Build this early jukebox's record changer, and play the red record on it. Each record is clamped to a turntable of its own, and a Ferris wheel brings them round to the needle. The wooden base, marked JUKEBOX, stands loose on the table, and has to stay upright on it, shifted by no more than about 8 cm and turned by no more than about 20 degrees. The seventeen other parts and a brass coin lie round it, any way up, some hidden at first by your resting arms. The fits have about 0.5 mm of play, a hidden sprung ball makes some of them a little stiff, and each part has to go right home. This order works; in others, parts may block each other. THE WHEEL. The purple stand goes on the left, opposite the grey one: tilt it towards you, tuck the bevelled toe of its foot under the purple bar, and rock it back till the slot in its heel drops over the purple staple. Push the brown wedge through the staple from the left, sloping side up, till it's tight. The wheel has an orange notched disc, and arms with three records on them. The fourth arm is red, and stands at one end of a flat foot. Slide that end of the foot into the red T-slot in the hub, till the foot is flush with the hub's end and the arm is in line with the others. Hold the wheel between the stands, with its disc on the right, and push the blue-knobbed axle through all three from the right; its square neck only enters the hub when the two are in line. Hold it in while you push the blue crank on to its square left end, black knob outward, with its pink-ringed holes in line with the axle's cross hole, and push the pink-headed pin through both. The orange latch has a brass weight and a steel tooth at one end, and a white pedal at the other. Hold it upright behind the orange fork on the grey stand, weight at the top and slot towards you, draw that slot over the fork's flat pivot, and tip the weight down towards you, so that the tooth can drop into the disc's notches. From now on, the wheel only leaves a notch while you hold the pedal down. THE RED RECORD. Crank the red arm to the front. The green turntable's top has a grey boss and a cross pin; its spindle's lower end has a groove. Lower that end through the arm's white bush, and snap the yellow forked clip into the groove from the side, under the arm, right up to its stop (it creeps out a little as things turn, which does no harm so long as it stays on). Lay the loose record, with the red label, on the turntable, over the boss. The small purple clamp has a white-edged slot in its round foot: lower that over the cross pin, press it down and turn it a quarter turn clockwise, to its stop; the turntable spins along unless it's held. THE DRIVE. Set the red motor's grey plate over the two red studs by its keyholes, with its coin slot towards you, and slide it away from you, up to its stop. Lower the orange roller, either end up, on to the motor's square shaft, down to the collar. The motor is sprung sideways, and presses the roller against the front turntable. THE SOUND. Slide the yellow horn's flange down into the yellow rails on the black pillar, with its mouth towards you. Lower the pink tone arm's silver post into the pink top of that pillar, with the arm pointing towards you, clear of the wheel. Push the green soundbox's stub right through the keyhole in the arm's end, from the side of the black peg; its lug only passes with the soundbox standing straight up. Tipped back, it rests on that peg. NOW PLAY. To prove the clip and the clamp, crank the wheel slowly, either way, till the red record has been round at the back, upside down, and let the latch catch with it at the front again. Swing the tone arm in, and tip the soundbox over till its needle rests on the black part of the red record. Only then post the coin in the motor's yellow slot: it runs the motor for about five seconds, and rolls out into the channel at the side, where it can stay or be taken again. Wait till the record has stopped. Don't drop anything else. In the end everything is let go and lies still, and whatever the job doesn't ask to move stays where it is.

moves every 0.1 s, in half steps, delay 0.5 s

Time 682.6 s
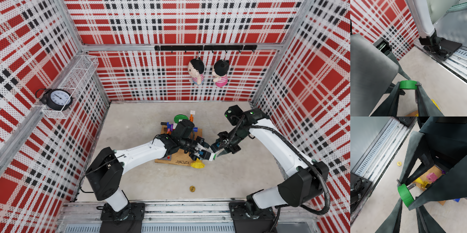C551 R548668328450585484452488587027 L545664324592535480462558428033

R516494493478512505500 L501494493
R512502505473526501500 L506484474501510493490
R504504508469534500500 L504484473501512493490
R500506510464540499500 L503484474501510493490
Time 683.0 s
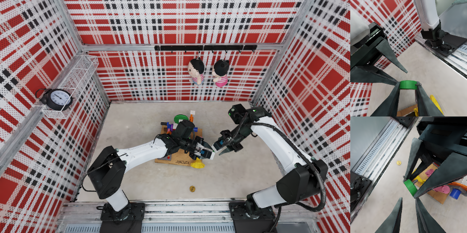C551 R551668329448584482452489587028 L544669330591541487465555425033

R499506514464546499500 L505480478501510493490
R499508517463550498500 L503478484502508491490
R498510519466550498500 L502478491504506493490
R496512520463552498500 L503484497504502495490
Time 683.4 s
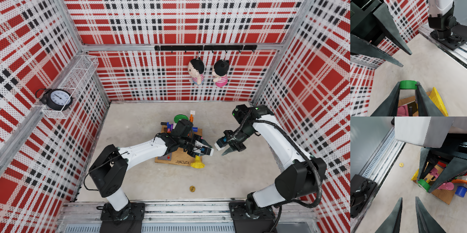C551 R553667329445581478458496590028 L543673334589544494468554422033

R496516520463552498500 L500492500
R496518520460552498500
R496520520462552499500
R497518523463552498500
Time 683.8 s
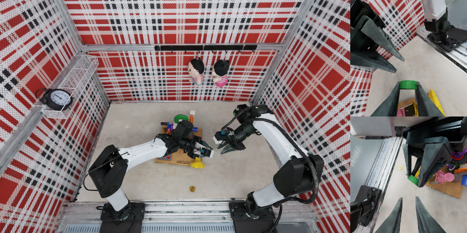C551 R554668332441578479477509597028 L543672331590543491466554423033

R497518523463552498500
R497518523463552498500
R497520523462552499500
R492518519459552500500
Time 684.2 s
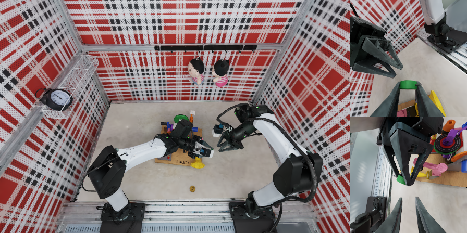C551 R553669335438576482501523597028 L543670331591541490466555424033

R486514514459550500500
R480510509457548501500
R475508505456546503500
R472506503456544503500
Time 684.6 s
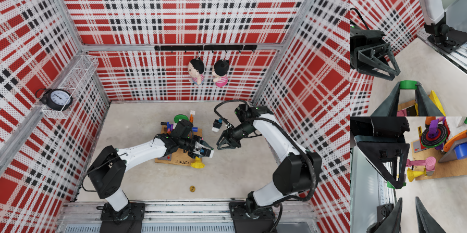C551 R553670338435575486524537590028 L543670331591541490466555424033

R469506500456542503500
R470506499455544502500
R470506499455544502500
R470504499456544503500 L498510509496496505490
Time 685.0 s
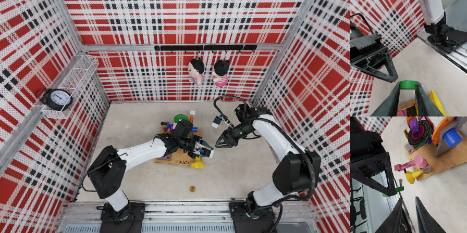C551 R552671340433574489544551574028 L543670331591541490466556424033

R470502501456544503500 L496520517494490508490
R470498501458544504500 L494530526491484514490
R469496500459544505500 L495536535490480515490
R470496496461540504500 L494542539488478518490
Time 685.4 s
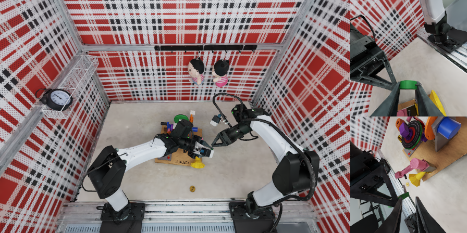C551 R548671340431571489557564552028 L543670331591542491467556424033

R471492494465536505500 L495540540487478515490
R474490494471530504500 L499538538489480514490
R475492492471530504500 L496528536491484511490
R475492492471530504500 L493518533493488505490
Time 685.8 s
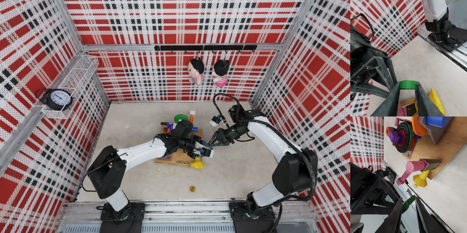C551 R544672340429569489566572524028 L542672332590544493467555423033

R478492495475528505500 L489512530495490503490
R478492492473528504500 L489508530496490502490
R476494491471528504500 L487506528496492502490
R476494488472526503500 L487504525497494500490
